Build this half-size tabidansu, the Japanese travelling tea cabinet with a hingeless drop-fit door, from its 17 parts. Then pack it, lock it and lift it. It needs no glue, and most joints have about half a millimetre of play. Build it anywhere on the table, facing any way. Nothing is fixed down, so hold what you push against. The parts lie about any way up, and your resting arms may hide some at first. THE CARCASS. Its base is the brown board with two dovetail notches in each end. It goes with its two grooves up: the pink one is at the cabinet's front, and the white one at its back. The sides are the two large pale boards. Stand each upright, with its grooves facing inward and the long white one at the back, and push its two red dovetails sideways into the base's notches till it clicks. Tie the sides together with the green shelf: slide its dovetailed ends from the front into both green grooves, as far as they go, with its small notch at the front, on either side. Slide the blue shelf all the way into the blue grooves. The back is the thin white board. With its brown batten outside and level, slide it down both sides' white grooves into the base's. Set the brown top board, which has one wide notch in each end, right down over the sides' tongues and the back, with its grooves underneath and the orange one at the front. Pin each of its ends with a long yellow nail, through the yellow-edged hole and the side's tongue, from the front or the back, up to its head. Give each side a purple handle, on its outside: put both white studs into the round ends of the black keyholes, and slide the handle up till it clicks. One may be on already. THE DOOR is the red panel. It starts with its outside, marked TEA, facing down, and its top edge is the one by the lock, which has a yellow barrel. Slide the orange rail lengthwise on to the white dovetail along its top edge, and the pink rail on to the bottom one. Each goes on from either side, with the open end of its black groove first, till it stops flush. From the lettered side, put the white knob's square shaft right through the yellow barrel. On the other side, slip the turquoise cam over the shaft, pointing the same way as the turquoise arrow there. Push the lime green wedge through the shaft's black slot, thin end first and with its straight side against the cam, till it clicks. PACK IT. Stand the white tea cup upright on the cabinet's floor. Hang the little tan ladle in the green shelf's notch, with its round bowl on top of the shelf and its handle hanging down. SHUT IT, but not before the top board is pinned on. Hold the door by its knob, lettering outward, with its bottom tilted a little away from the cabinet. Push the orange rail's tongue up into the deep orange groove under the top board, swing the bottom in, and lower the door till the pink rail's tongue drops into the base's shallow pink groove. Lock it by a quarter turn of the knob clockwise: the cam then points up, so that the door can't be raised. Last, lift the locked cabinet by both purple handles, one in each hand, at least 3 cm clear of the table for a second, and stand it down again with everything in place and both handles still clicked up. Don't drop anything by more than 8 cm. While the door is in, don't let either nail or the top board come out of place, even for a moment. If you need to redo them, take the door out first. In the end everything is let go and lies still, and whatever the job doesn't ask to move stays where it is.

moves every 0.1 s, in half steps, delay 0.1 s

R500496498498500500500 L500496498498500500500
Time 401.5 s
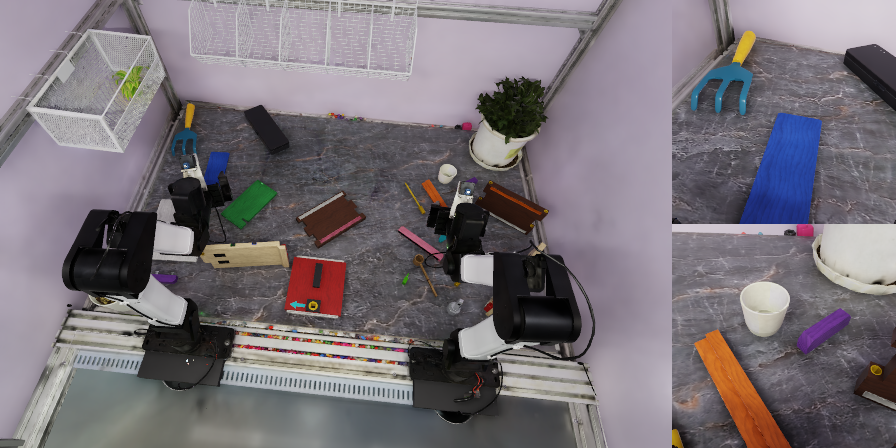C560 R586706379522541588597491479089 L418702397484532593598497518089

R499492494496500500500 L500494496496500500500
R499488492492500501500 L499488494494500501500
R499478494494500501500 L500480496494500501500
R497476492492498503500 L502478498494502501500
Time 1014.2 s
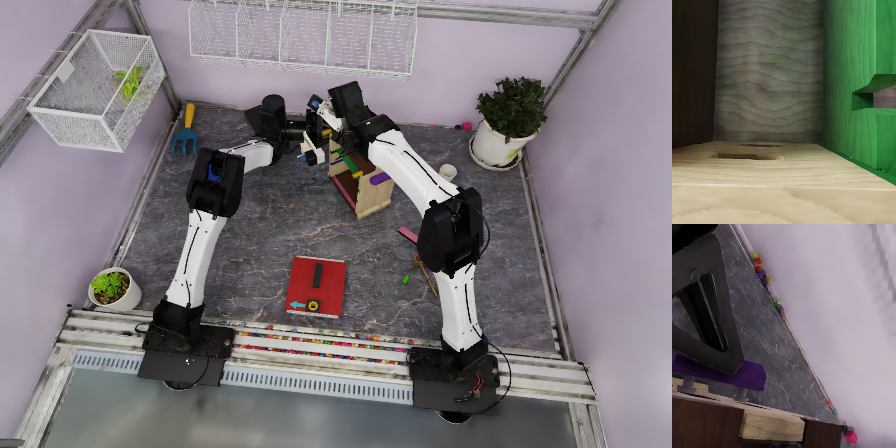C560 R516673420503560580551431551000 L511690429600500501500600498013

L508478497
L508478497
L508480495
L508482495
L507482493
L507484489
L507484487
L507480487
L509468487508502497490
L509462487508502497490
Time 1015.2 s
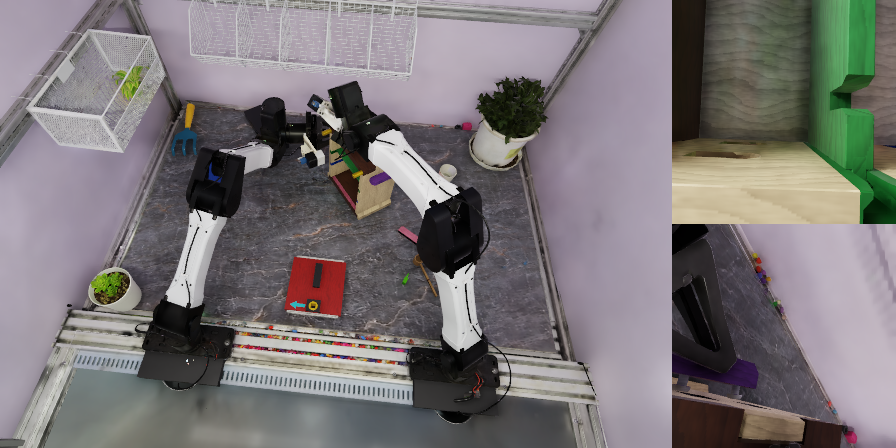C560 R516673420503560580551431551000 L511692429600501503500600496013

L509462487510502497490
L509464487510504497490
L511464489509504495490
L511464489510504497490
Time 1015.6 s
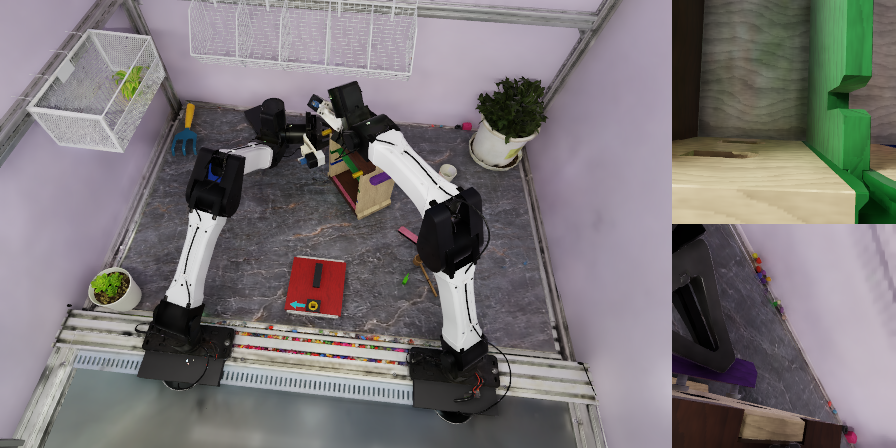C560 R516673420503560580551431551000 L511692429600501504500600496013

L511464489510504497490
L511466489508504497490
L511466487508504497490
L511466489508504497490
L509468489508504497490
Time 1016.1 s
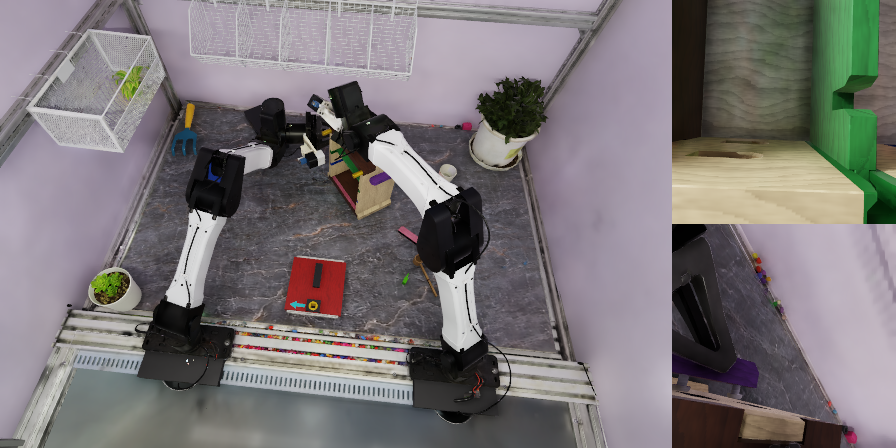C560 R516673420503560580551431551000 L511692429600500504500600496013

L509472489508504497490
L509480489506504497490
L507492489
L507498489
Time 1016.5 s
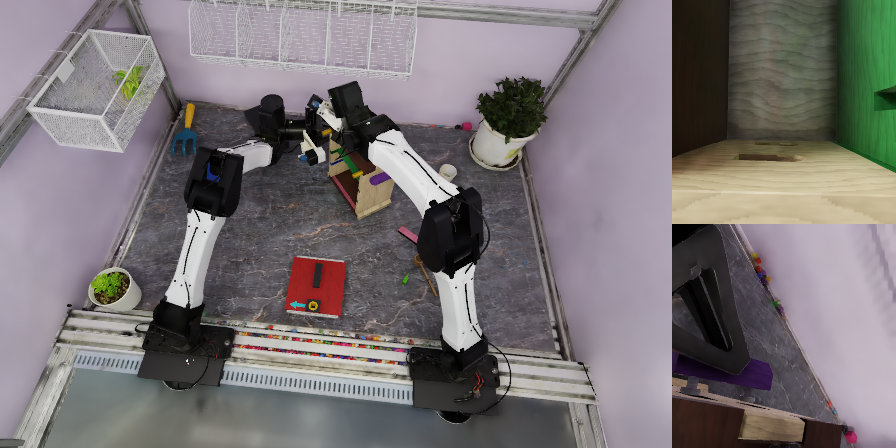C560 R516673420503560580551431551000 L511688429600499504501600500013

L500500500500500500490
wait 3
L498500504
L495500511500504500490
L496500515
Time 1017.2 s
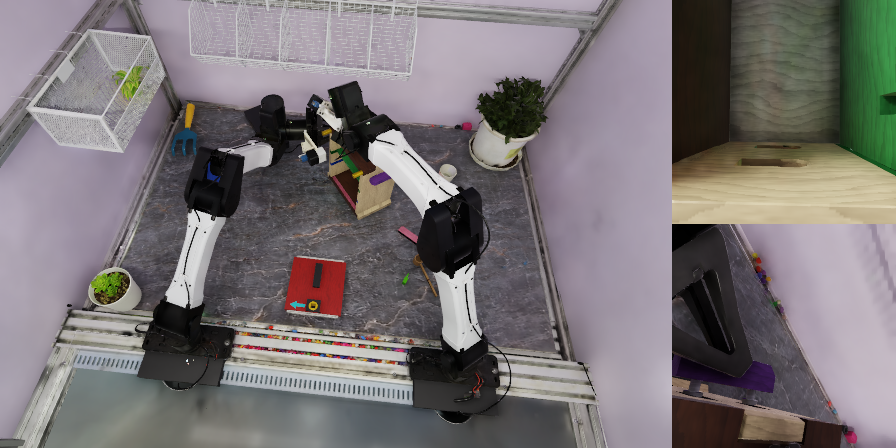C560 R516673420503560580551431551000 L511688429600499504501600500013

L494500517500508502490
L493508513500506502490
L493532511494502503490
L493554511489500505490
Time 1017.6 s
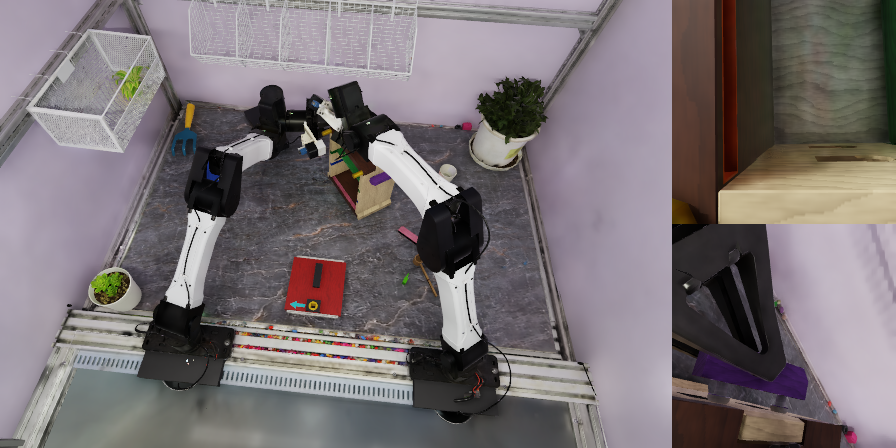C560 R517673420503560580551431551000 L512681429600497501503600505013

L493556509489498505490
L493556509489498505490
L495556507489498505490
L495556507489498505490
L495556507489498505490
L495552507491500505490
L495552507491500505490
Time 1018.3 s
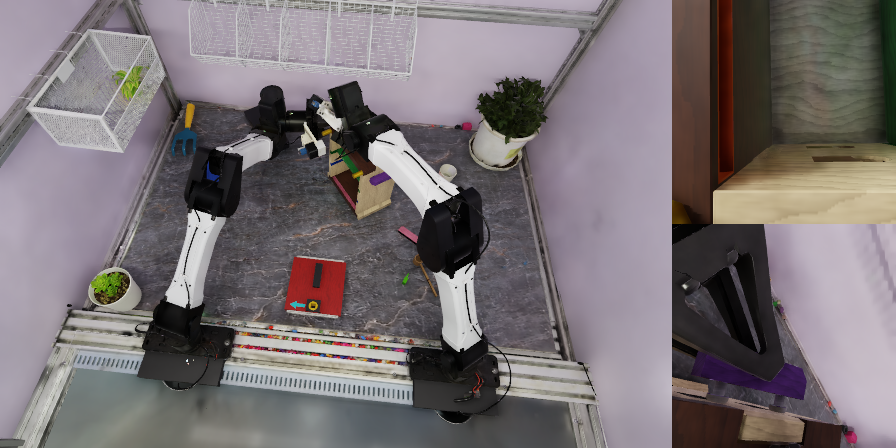C560 R517673420503560580551431551000 L512681429600497501503600505013

L495550507490500503490
L495548507490500503490
L495542507490498503490
L494522505494498503490
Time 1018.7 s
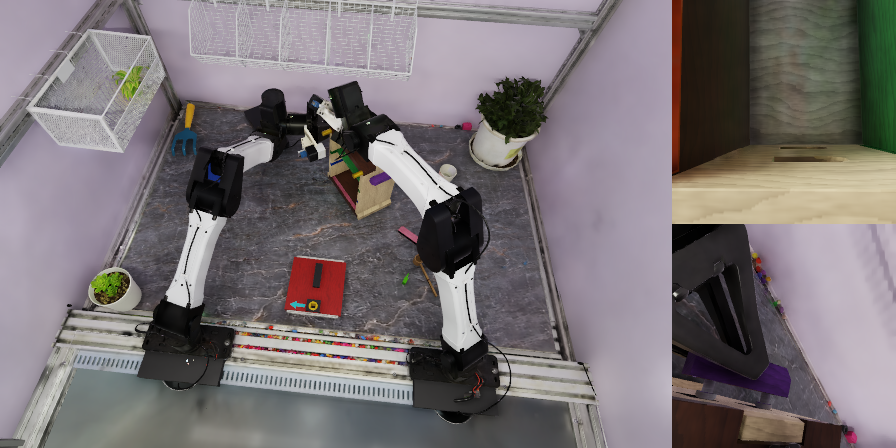C560 R517673420503560580551431551000 L512686429600498500502600502013

L494500505
L497492506
L496492504
L498492504
L498492504
L500492502
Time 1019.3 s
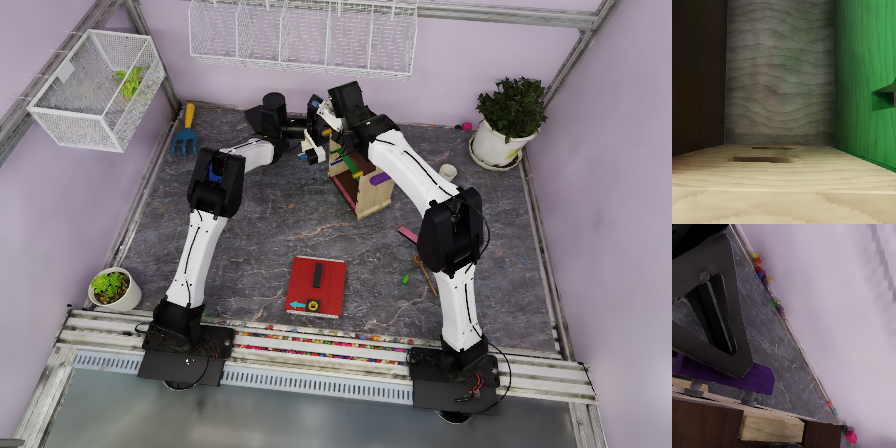C560 R517673420503560580551431551000 L512688429600499500501600500013

L500492502
L500488502
L500488502
L500488502
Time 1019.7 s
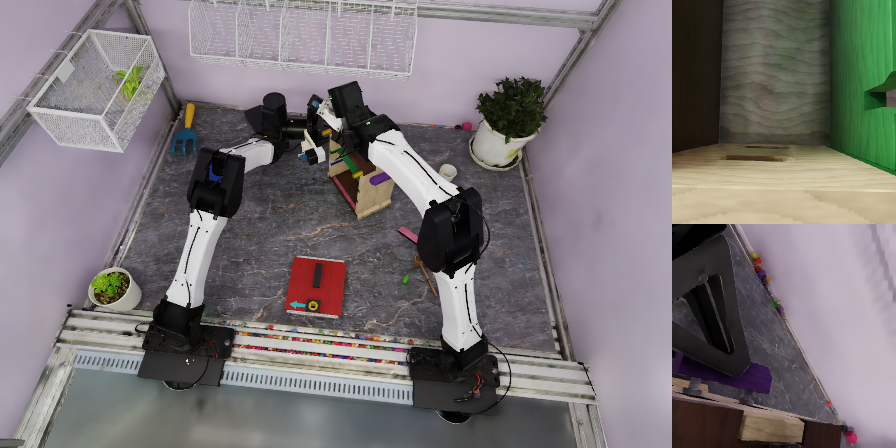C560 R517673420503560580551431551000 L512689429600500500500600499013

L500488502
L500488502
L500488502
L500488502
L500488502
L500488500
L500488500
L494488503
L489486507502498498490
L491486505
L492488505
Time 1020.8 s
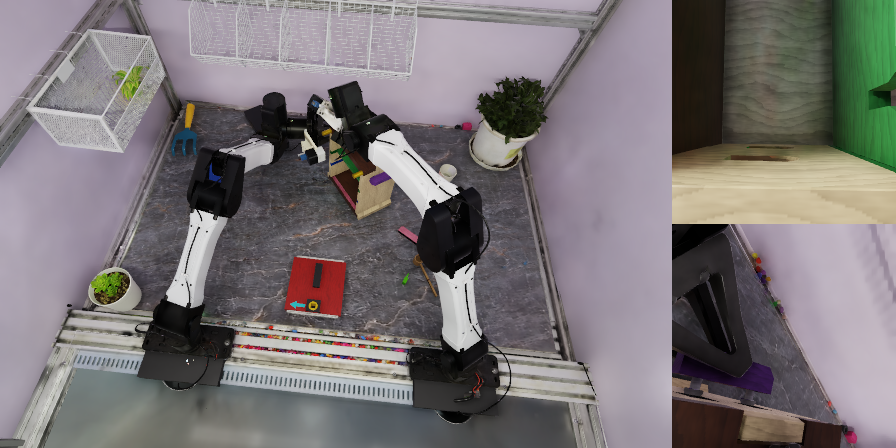C560 R517673420503560580551431551000 L512688429600499500501600500013

L492490505
L492492505
L492492503
L492492503
L492494503
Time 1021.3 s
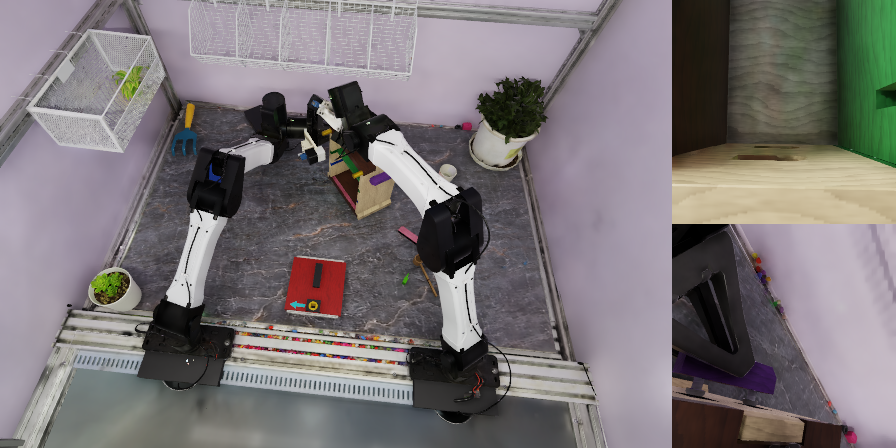C560 R517673420503560580551431551000 L512688429600499500501600500013

L494494503
L496494500
L500494500
L502494498
